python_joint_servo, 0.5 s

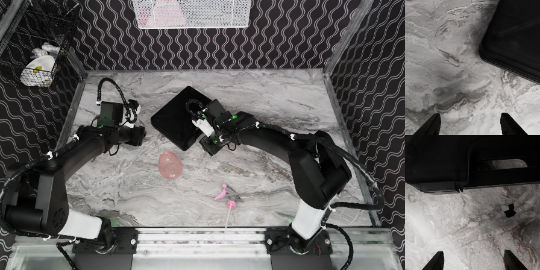R joints 39 103 72 -35 -1 -6, 322 -34 77, 30 28 -91, 71 -70 2, 57. L joints -8 86 48 -17 6 7, 365 240 84, 56 -17 -81, -29 -96 0, 59. Camera -102 -22 852, 51 2 -86, 0 -100 -2
right.servo_j([0.689, 1.800, 1.256, -0.609, -0.019, -0.105])
right.gripper.move(0.057)
left.servo_j([-0.131, 1.497, 0.837, -0.304, 0.097, 0.127])
left.gripper.move(0.059)

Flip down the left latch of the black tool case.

right.servo_j([0.746, 1.979, 1.458, -0.687, -0.045, -0.133])
right.gripper.move(0.052)
left.servo_j([0.154, 1.367, 0.730, -0.309, 0.244, 0.319])
left.gripper.move(0.069)
